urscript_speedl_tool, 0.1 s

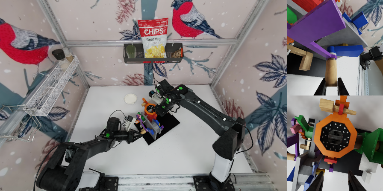R 91 616 403, -25 94 24, 70 0 71, 41. L -29 713 292, 91 37 18, 41 -69 -60, 17. Camera 798, -1 76 65, 100 1 0

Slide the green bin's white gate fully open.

speedl(in_tool([0.000, 0.000, 0.000, 0.00, 0.00, 0.00]), a=5) # right
rq_move(134) # right
speedl(in_tool([-0.016, 0.002, 0.003, 0.00, 0.00, 0.00]), a=5) # left
rq_move(255) # left
